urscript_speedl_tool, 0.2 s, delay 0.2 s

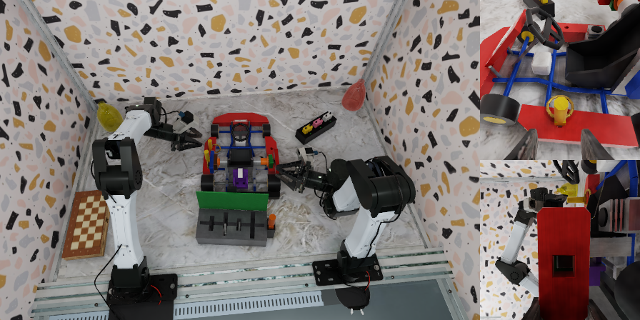R 113 795 465, -95 3 32, 2 100 -1, 36. L -158 810 604, 88 47 5, 7 -2 -100, 37. Camera 910, -1 84 54, 100 2 0

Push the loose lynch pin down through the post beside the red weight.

speedl(in_tool([0.000, 0.000, 0.000, 0.00, 0.00, 0.00]), a=5) # right
rq_move(186) # right
speedl(in_tool([0.003, -0.007, 0.034, 0.00, 0.00, 0.00]), a=5) # left
rq_move(151) # left
